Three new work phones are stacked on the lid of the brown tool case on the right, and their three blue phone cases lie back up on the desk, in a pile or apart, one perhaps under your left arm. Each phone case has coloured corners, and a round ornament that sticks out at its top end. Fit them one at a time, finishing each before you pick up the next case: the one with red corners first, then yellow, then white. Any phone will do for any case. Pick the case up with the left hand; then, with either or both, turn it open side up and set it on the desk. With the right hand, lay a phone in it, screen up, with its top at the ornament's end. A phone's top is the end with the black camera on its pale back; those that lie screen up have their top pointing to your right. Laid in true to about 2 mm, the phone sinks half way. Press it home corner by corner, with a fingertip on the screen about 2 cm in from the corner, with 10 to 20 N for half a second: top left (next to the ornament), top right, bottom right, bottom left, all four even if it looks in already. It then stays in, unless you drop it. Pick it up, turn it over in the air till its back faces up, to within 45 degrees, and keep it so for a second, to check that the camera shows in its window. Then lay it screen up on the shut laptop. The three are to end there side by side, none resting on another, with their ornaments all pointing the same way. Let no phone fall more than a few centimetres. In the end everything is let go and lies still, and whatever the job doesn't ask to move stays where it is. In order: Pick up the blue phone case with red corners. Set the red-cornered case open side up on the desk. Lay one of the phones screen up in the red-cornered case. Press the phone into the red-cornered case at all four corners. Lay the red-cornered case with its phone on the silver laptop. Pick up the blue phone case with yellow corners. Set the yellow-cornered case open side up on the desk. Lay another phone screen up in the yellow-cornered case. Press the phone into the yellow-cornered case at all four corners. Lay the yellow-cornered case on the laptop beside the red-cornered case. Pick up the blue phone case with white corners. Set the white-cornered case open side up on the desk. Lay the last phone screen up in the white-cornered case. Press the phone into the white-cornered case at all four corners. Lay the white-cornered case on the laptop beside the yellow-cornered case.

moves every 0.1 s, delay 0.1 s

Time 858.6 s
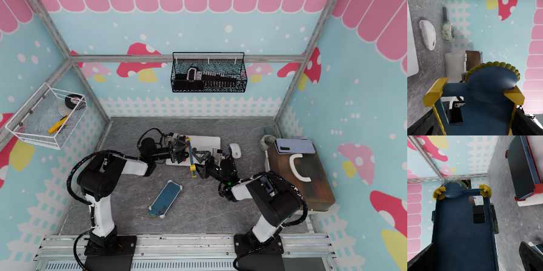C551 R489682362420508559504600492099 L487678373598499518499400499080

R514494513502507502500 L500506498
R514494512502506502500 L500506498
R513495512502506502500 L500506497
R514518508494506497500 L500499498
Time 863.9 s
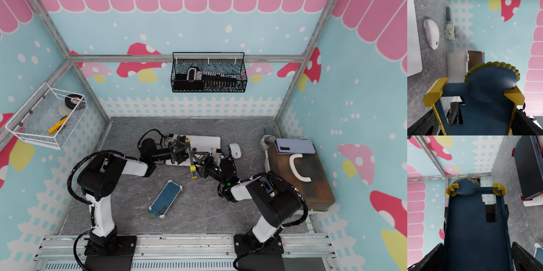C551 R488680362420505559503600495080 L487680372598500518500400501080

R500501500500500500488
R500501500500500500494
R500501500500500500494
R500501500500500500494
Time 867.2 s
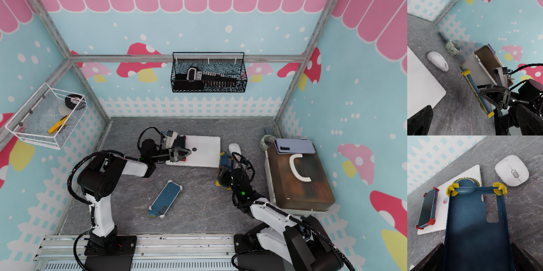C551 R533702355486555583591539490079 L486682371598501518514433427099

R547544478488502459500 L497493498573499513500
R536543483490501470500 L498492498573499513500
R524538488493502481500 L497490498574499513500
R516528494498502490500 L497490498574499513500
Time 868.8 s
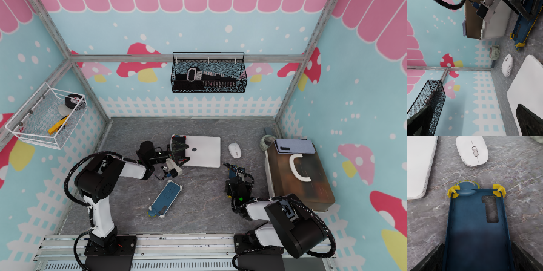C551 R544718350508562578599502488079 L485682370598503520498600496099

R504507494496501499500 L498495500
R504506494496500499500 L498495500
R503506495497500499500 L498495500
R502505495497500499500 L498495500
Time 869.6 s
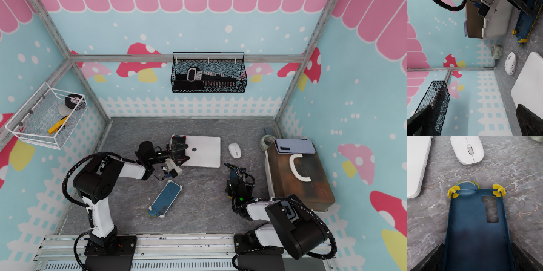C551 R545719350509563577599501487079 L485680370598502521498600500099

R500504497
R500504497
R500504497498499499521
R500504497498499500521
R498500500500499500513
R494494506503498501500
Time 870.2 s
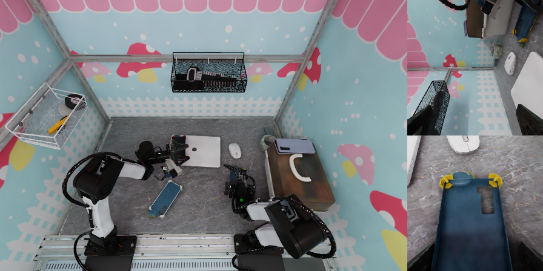C551 R547721347511566574599500485099 L485680370598502521498600499099

R495494506503498501500
R496494507503498501500
R496494506503498501500
R495494506503498501500
R496494506503499501500
R497494506503500501500
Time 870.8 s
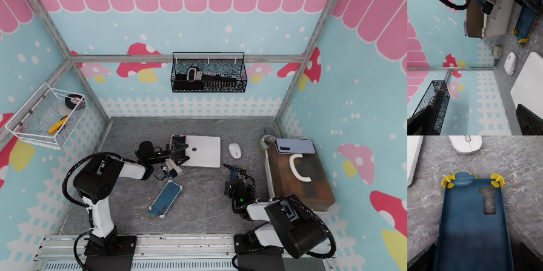C551 R546721348510566575599499487099 L485680370598502521498600499099

R498494505
R498494505
R498494505
R499494505
R499495505
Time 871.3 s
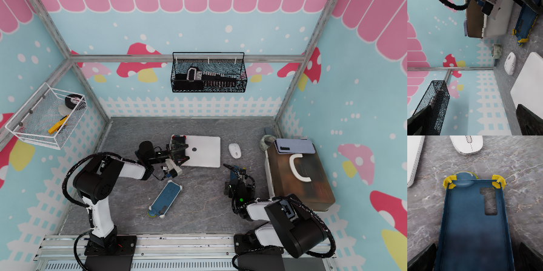C551 R546721348510565575599500487099 L485680370598502521498600499099

R500496503
R501498501
hold
hold
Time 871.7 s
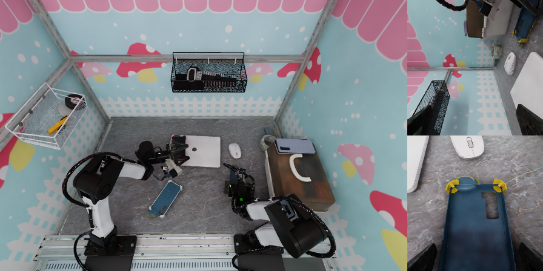C551 R545720349509564576599501487099 L485680370598502521498600499099

R501492500
R501486500
R502468500499502500500
R504458499497504500500
R512448500491514501500
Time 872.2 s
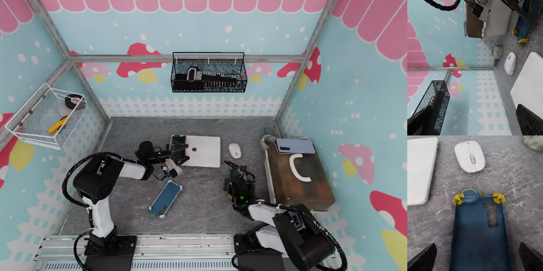C551 R544708352508559580599505487099 L485680370598502521498600499099

R521449499484524502500
R530450499479535502500
R537450497478543502500
R542451494479548500500
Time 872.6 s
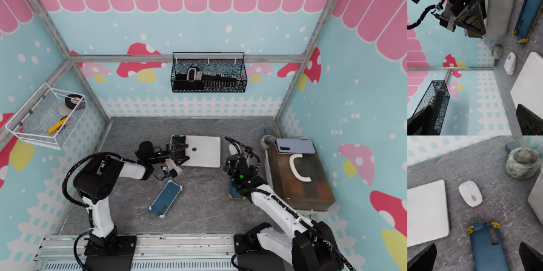C551 R546682361522564573592512462099 L485680370598502521498600499099

R545449492482550497500
R553453489485550494500
R560457488488550492500
R577475487490548489500
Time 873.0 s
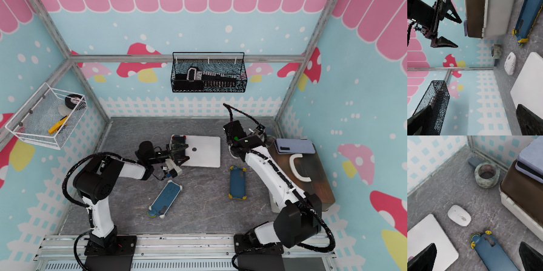C551 R556661369549571551563512423099 L485680370598502521498600499099

R587489488491546488500
R593500489491543488500
R590501495493540489500
R570500496494530490500
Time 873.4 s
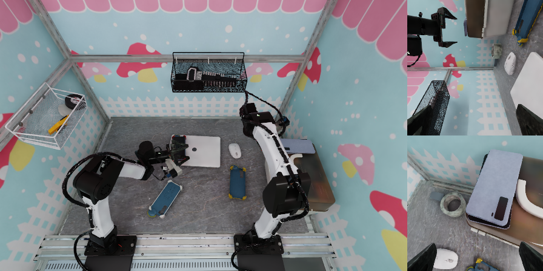C551 R584658372571568520521507402099 L485680370598502521498600499099

R551499494494522492500
R527499489493513494500
R512499488493506495500
R506501487493503496500
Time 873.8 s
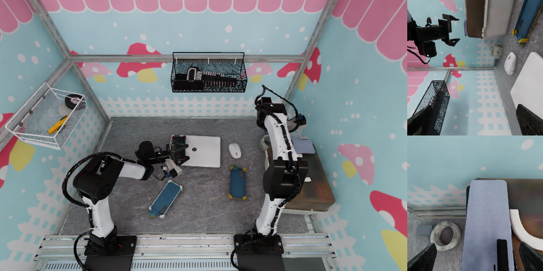C551 R596658373576564507503508400099 L485680370598502521498600499099

R504502488492502497500
R504502488492502497500
R503502489492501497500
R503502491493501498500
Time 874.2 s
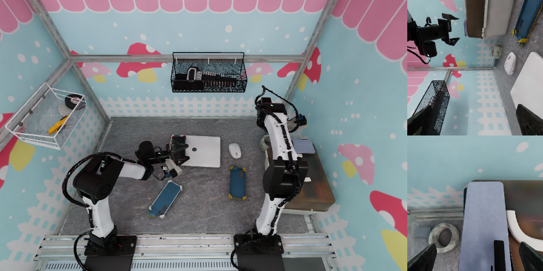C551 R596657372577564505502506400099 L485680370598502521498600499099

R502503495495500498500
R501503497497500499500
hold
R500502499
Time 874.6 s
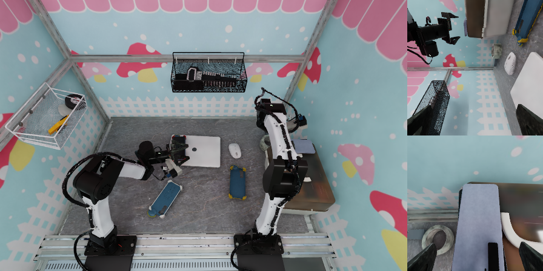C551 R597657371578562502501502400099 L485680370598502521498600499099

R500502499
R499502499
hold
hold
hold
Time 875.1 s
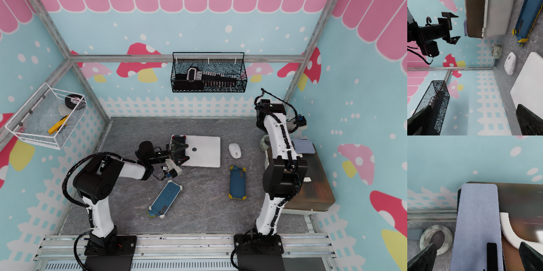C551 R597658370578562502501501400099 L485680370598502521498600499099

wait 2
R504501500500501501500
R508502500
R514506500500503501500
R519509500500504501500
R518510501499504502500
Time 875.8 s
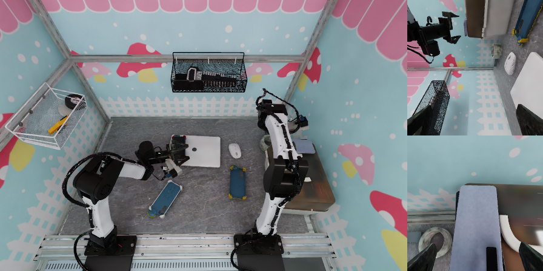C551 R600659369578562500498502400099 L485680370598502521498600499099

R514512503499503502500
R509513504
R506512504
R504512503500500502494
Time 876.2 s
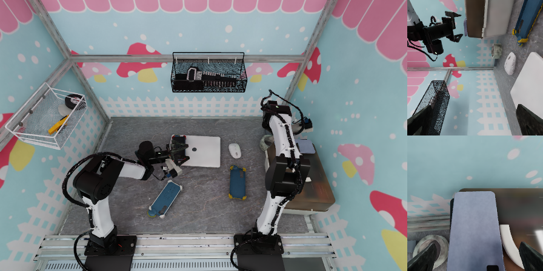C551 R604662369578562496495500400099 L485680370598502521498600499099

R502511503500500502494
R501510503
R501510503
R501510503
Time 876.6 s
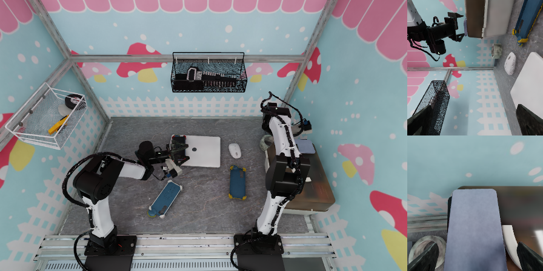C551 R604665369578562496495499400094 L485680370598502521498600499099

R501506503
R501504502
R500503502
R500503501
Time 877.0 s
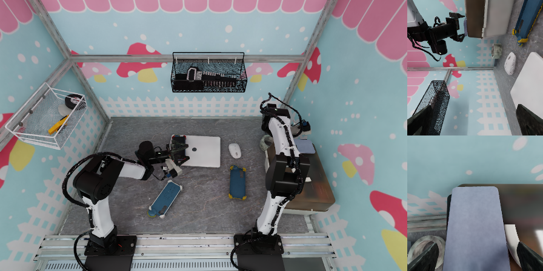C551 R604666370578562496495500400094 L485680370598502521498600499099

R500502501
R500502501
R500502501
hold
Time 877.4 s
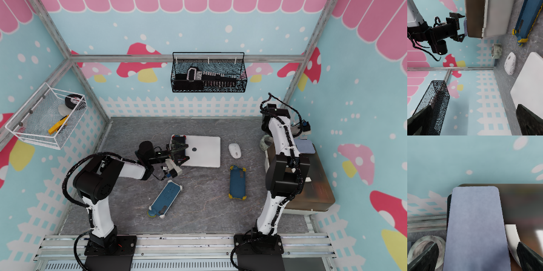C551 R604666370578562496495500400094 L485680370598502521498600499099

hold
hold
hold
hold
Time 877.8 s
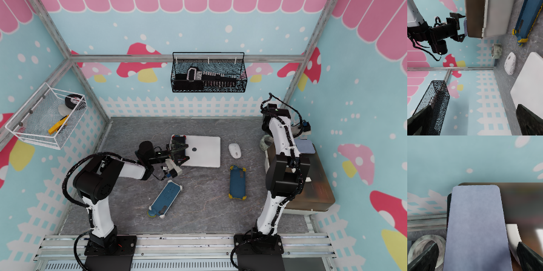C551 R604666370577564496495500400094 L485680370598502521498600499099

hold
hold
R501499500500500500492
R501499500500500500492
R500499500500500500484
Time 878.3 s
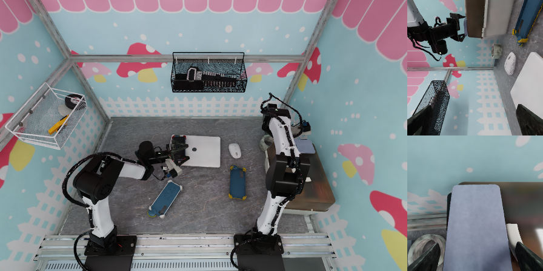C551 R604666370577564496495500400086 L485680370598502521498600499099

R500499500500500500484
R500499500500500500484
R500499500500500500485
R500499500500500500492
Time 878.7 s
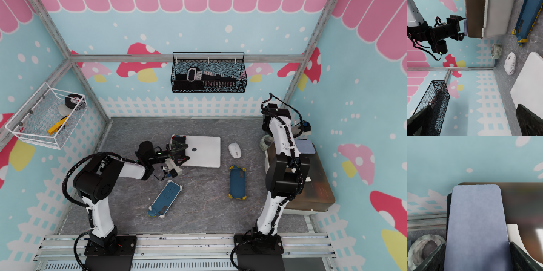C551 R604666370577564496495500400075 L485680370598502521498600499099

R500499500500500500492
R500499500500500500492
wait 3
R500496500
R500492500
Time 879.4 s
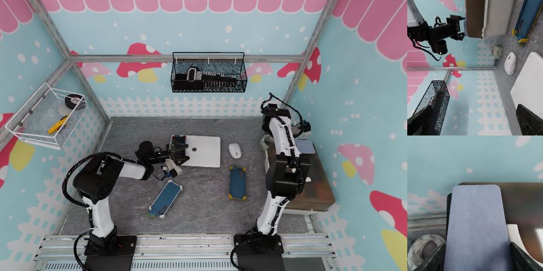C551 R604666370577564496495500400075 L485680370598502521498600499099

R493484500500497499490
R487477499500495498490
R466473497500487497490
R446468495501480496490
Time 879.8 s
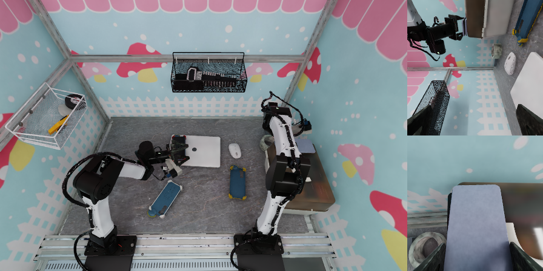C551 R601664370576565497499498400075 L485680370598502521498600499099

R429468493507471498490
R425470490511467499490
R428478492518464503490
R428484501523462506490
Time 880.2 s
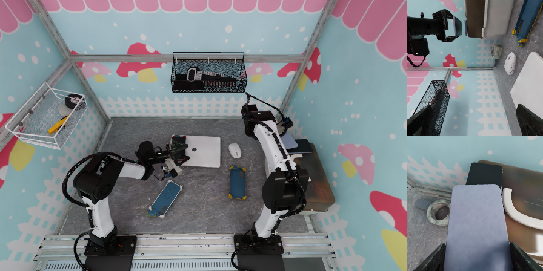C551 R576657366571566527534502406075 L485680370598502521498600499099

R427490508527461510490
R424490514530460513490
R426493520531465521490
R429494523532471528490
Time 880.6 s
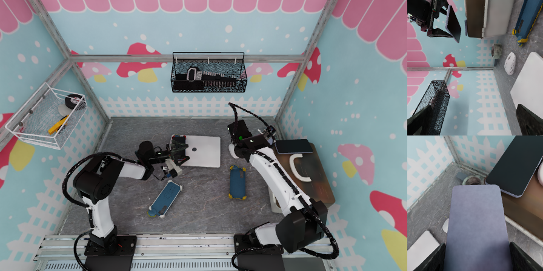C551 R554661363544565562566523429075 L485680370598502521498600499099

R435498526531477537490
R438500526531481544490
R437499526530481550490
R434494526530481553490
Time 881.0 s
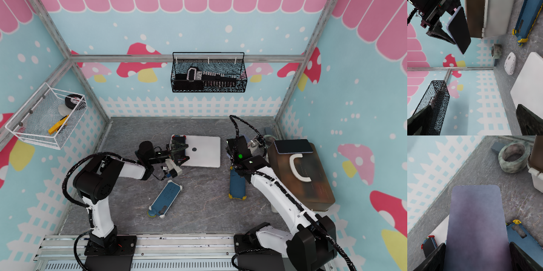C551 R539672366510562578565555447075 L485680370598502521498600499099

R432489527530478555490
R432483527531476556490
R430479526531472555490
R428477524532468553490
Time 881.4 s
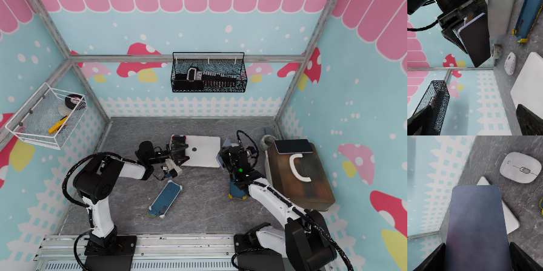C551 R524685370473550582540583462075 L485680370598502521498600499099

R427471516531466549490
R427466508531464546490
R429460495529467538490
R433455484527469531490
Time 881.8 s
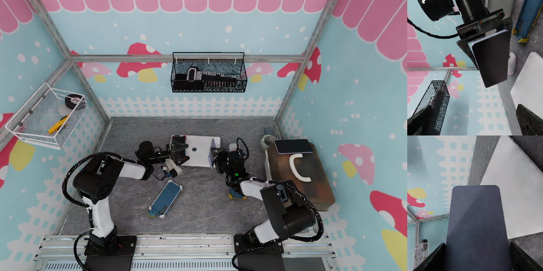C551 R510693375445532577518595474075 L485680370598502521498600499099

R445449479524475524490
R458444478522481518490
R478446486520489514490
R489457491516494511490
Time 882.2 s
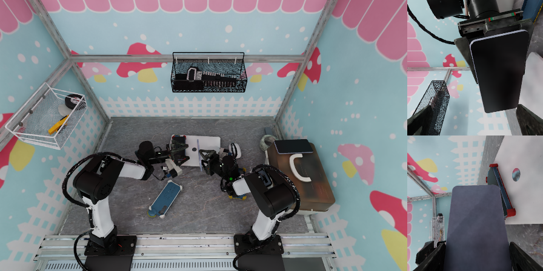C551 R496689371428516567508599485075 L485680370598502521498600499099

R494464494514496509490
R495468494513496507490
R495469494512497507490
R495471494511497507490
